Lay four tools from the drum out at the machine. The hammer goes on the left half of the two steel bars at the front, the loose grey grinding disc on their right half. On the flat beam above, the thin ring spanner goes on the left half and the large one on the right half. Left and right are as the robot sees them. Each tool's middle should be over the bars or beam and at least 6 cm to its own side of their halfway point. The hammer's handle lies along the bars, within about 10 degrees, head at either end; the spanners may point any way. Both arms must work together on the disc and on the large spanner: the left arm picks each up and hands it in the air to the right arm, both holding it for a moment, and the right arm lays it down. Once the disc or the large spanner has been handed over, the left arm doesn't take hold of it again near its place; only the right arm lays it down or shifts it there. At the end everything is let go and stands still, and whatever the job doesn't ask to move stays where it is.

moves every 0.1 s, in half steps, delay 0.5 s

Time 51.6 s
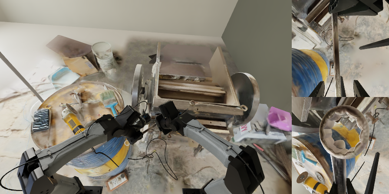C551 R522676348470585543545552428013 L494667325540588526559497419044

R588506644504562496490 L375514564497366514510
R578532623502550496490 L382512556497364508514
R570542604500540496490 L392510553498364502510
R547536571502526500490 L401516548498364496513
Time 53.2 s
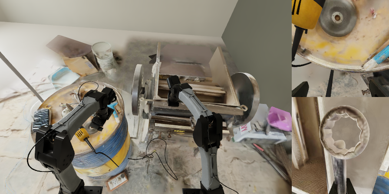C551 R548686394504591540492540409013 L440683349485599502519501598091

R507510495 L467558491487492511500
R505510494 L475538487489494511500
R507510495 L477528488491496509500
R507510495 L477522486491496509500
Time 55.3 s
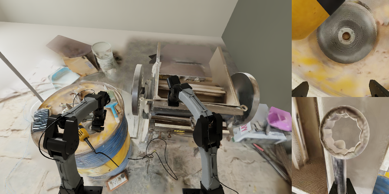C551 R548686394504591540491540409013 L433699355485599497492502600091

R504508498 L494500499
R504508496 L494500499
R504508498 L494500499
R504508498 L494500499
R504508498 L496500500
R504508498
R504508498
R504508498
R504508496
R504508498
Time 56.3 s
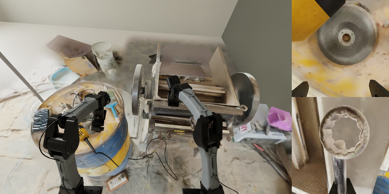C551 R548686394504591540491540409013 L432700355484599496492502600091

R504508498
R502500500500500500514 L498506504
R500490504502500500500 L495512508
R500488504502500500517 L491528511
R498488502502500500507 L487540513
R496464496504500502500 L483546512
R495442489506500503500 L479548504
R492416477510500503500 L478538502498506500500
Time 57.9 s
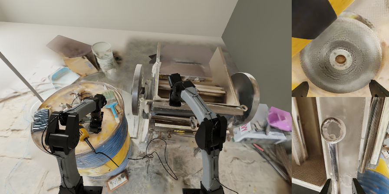C551 R548674383504592538492539408032 L425710358484599496489502599091

R504498496502502498500 L485506492498502504500
R502494498 L485506492
R502492500 L484504494
R502492500 L484506494
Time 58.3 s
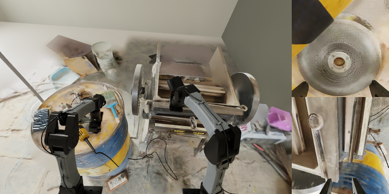C551 R546669372504592539492539408031 L425710358485599496490503599091

R502492500 L484504496
R502492500 L484504494
R502492500 L484504496
R502492500 L484504496
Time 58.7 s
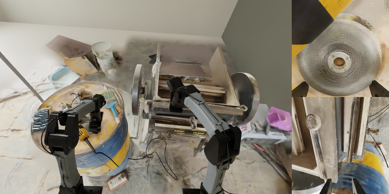C551 R546670371504592538491538408032 L425710358485599496490503599092

R502492500 L484504496
R502492498 L484504496
R500494498 L484504496
R500494498 L484504496
R500494498 L484504496
R500494498 L484504494
R500494498 L484504494
R500492498 L484504494
R500492498 L484504494
R500492498 L492504497500502502500
R500492498 L498504498
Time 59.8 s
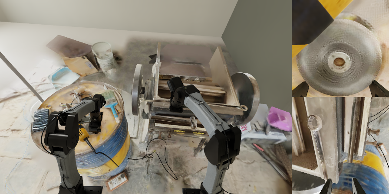C551 R546670371505592539491539408032 L425710358486599496490503600092

R500492498 L496504498500500500500
R500494498 L494504497502498500500
R500494498 L494506497500498500480
R498496498 L492506497500498500480
L494506497500498502481
L494506497500498502482
L496504498500498502482
L498504500
L499502506
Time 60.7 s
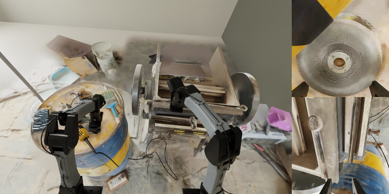C551 R546669371505592539491539409032 L425710358486599496491503600091

L501498514504498500490
L508498521502500500490
L516498524
L522498536
L528498543
L533498550506500501490
L537498556510500501490
L538490560512502499490
L540480558512504499490
L538458544510506497484
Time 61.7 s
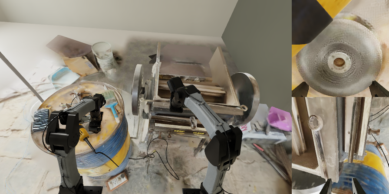C551 R546669371505592539491540409032 L425710358486599492490506599091

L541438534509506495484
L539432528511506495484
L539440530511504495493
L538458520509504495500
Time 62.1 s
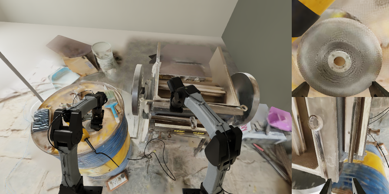C551 R546669371505592539491540409032 L426710363484598493487505599089

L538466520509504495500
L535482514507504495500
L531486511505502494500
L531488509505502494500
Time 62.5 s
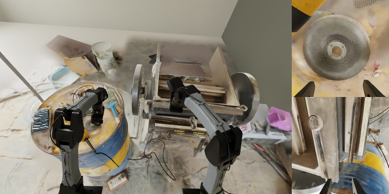C551 R546669371505592539491540409032 L427704366484598493488505599073

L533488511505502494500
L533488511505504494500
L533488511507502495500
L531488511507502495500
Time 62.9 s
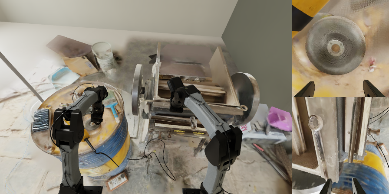C551 R546669371505592539491540409032 L427701367483598494488504599073

L533488511505504494500
L533488511505502494500
L533488511507502495500
L533488511507502495500
L533488511505502494500
L533488511505502494500
L533488511507502495500
L533488511507502495500
L530498501505504494500
L526516485504506496500
L525524470502506498500
L527504477504506498500
L528476499511506495500
L530476501509504495500
L530474503507504495500
L530474503507504495500
L530474503507504495500
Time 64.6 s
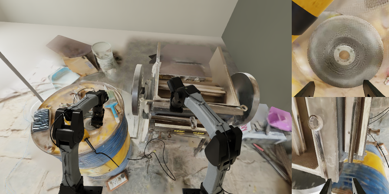C551 R546669371505592539491540409032 L426708363482598492488506599073

L530474503507504495500
L530474503509504495500
L530474503509504495500
L530474503507504495500
L530476503507504495500
L530474503507504495500
L530474503507504495500
L530474503507504495500
L528478505507504495519
L526480505507504495519
L521486508509504495510
L517492508507504495500
L518490506507504495500
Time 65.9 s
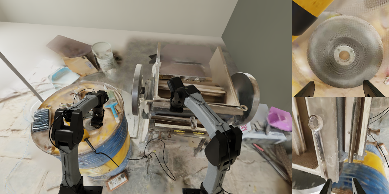C551 R546669371505592539491540409032 L426708363481598492488506599073

L515494508507504495500
L513500509507504495500
L513504509507504495500
L513508509505504494500
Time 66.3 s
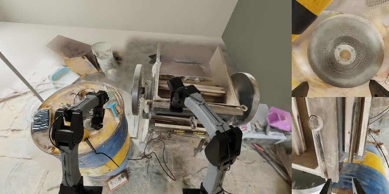C551 R546669371505592539491540409032 L426708362481598492489506599091

L512508505503502494500
L513506507503502494500
L514506505
L514504503
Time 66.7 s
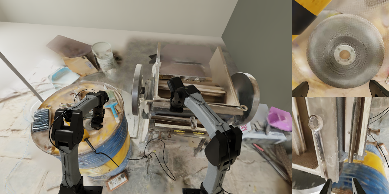C551 R546669371505592539491540409032 L426709363481598494490505599091

L514504503
L514504503
L514504505
L514504505
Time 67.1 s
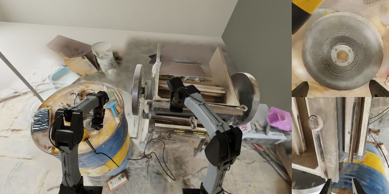C551 R546669371505592539491540409032 L426709363482598494490504599091

L514504503
L512504503
L512504503
L512504501
L512502501
L510502501
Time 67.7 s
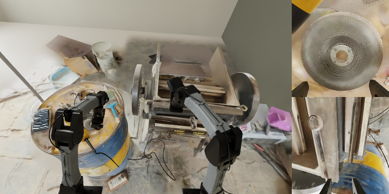C551 R546669371505592539491540409032 L426709363482598495490504599091

L510502501
L510502501
L510502501
L510502501
L510502501
L506502501
L504502500
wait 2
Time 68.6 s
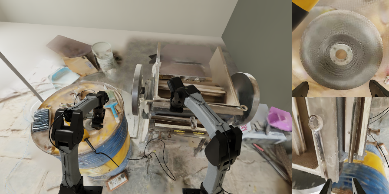C551 R546669371505592539491540409032 L427709364483598495490504599091

L500502502
L496502504
L487502509
L481504512502500500500
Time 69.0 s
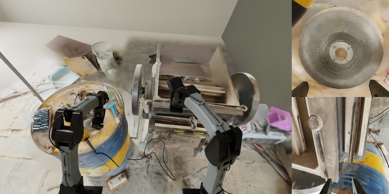C551 R546669371505592539491540409032 L427710364484599495490504599091

L477504510
L475504506
L480502502
L480498500
L480498500
L480498500
L484502498
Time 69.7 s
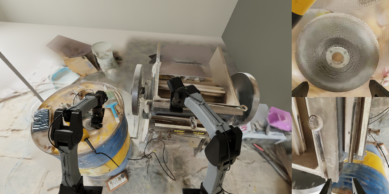C551 R546669371505592539491540409032 L426710365484599496491502600091

L488506497497500506500
L488504497
L488504497
L488504497
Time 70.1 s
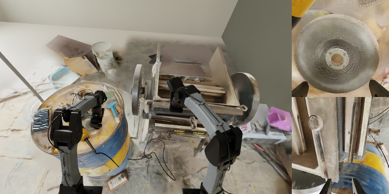C551 R546669371505592539491540409032 L425710365486599496491503600091

L488504497
L488504497
L488504497
L488504497
L488504497
L488504497
L490504497
L494502499
L494502499
L494502501
L494502501
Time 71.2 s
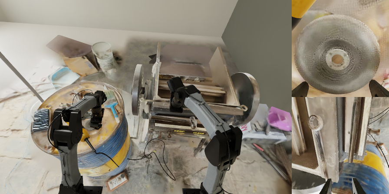C551 R546669371505592539491540409032 L425710365485599496491503600091

L494502501
L494502501
L494502501
L494502501
L496502502
L496502502
L496502502
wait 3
L500502500500500500480
L500500500500500500480
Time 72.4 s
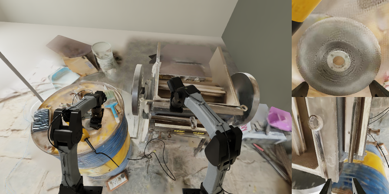C551 R546669371505592539491540409032 L424710364484599495492503600091

L500502500500500500484
L502502500500500500484
L502502500500500500484
hold
L503500506
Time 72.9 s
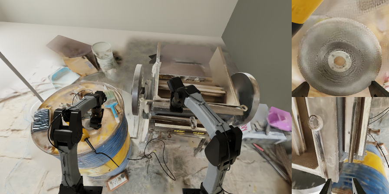C551 R546669371505592539491540409032 L424710364483598495492503600089

L505498513502500498490
L516496520
L528496523
L537496528
L547496531503500494490
L549496529505500492490
L554496526505502492490
L551496517503502490490
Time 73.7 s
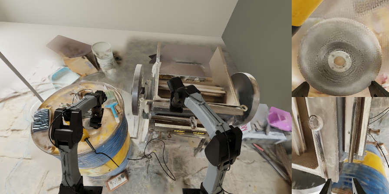C551 R546669371505592539491540409032 L423710366481598495492503600089

L551496513503502488490
L544498504501500488490
L538500498501500488490
L538500500501500486490
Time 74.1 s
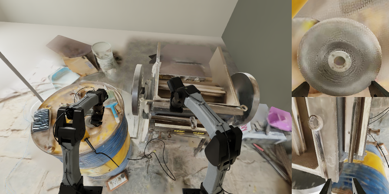C551 R546669371505592540491540409032 L424710369479598495491503600089

L538500498501500486490
L538500498501500488490
L538502498501500488490
L538500498501500488490
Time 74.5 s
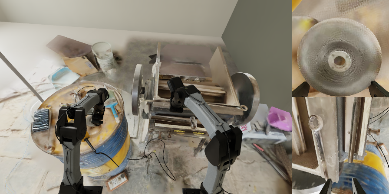C551 R546669371505592540491540409032 L424710370478597495490503599089

L538500498501500488490
L538500498501500486490
L538500498501500488490
L538500498501500488490
L538500498501500488490
L538500498501500486490
L538500498501500488490
L536500498501500488490
L532492505501500490490
L527482513503500492490
L532470517505502490490
L537458516507502491490
L539440516507502491490
L540424518509502491490
L538424520511500491490
L536430520511500493490
L533446515511500493490
L531460513511500493490
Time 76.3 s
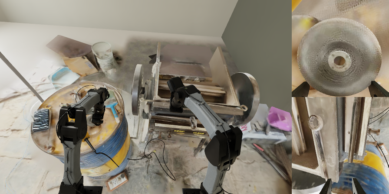C551 R546669371505592540491540409032 L425708371478597492491506599089

L520478504505500492490
L512484499503500492490
L512484499503500492490
L516484500503500492490
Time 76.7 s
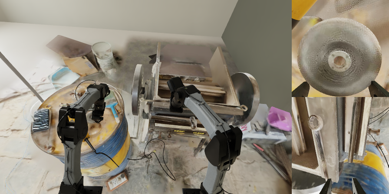C551 R546669371505592540491540409032 L427701372478597493491505599089

L518484500503500492490
L518484500503500494490
L518484500503500494490
L516482500503500492490
L516480500503500492490
L518480500505500492490
L518480502505500492490
L518480502505502492490
L518480502505502492490
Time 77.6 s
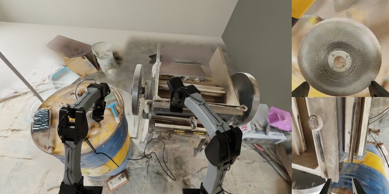C551 R546669371505592540491540409032 L427701372479597493491505599089

L518480502505500492490
L518480502505500492490
R503494492500492504500 L524458500507506495490
R506490484501484506500 L530434501509512495490
R505486466501466512500 L549388493513526495490
R505484454498452516500 L569344495521542494490
R504486444498438520500 L599328478529568495490
R496488441502430522500 L616322466537586492490
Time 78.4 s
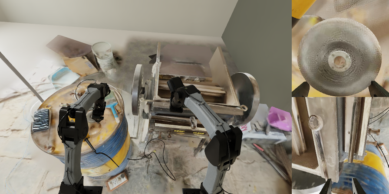C551 R546669371505592540491540409032 L427701372478597493491505599089

R488490436506424523505 L621346436533602495490
R483488434510422523505 L617380413526610499490
R479486432516420524500 L602420402519616506490
R477484433522422524500 L589442398517620508490
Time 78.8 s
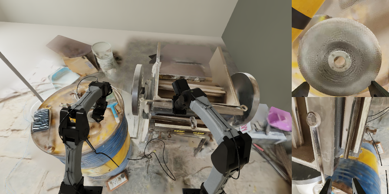C551 R548667366495591540502541409032 L432693369477597492503509600089

R475482433528424525500 L572460405519620514490
R473480433532424525500 L561470414518622516490
R473480431538428526500 L555484437516622518490
R473478433542430526500 L553494457516624518490
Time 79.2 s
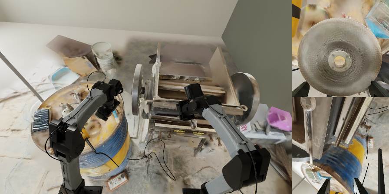C551 R549665356474589538527545415036 L451674359481597516551496586089

R473478431546432525500 L561500476515626512490
R473476433548434525500 L570502479511630507490
R473476431552438523500 L587502477510632497490
R473476433556440524500 L602504468507634487490
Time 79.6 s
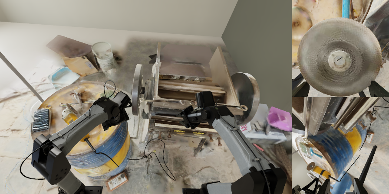C551 R548662344450578537549561437036 L464674344491594532594497535089

R468482442550446523500 L611496459508634477490
R462488454544452521500 L617490454509634469490
R450500477528466517500 L620484450514630463490
R443510490517476514500 L620478446516626457490
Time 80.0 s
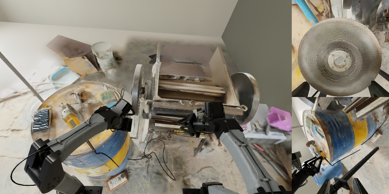C551 R547661334435567537556575464036 L470680344502593537599504485088

R438520500505484511500 L610468447518610460490
R439530502493492509500 L602458448518594464490
R455532504487498507500 L585458454513570471490
R469536505483502504500 L574454463511552475490
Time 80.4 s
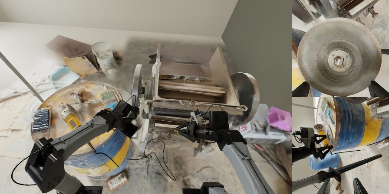C551 R543660327422551536554584500036 L486684342533590529567499426088

R485528505486502503500 L563444474509534475490
R492522501488502501500 L550440483508524477490
R496518500490500501500 L541440488506518477490
R496516500492498501500 L539442488506514479490
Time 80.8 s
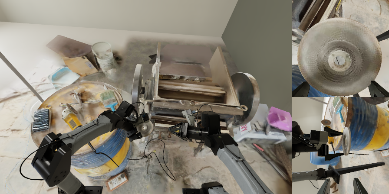C551 R533661328417545533550586512036 L496687338551585513530497405088

R496516500494498501500 L537442488506514479490
R496514500494498501500 L537444490506512479490
R496514500494498499500 L535444488506512481490
R496514498494498499500 L535444488504512480490
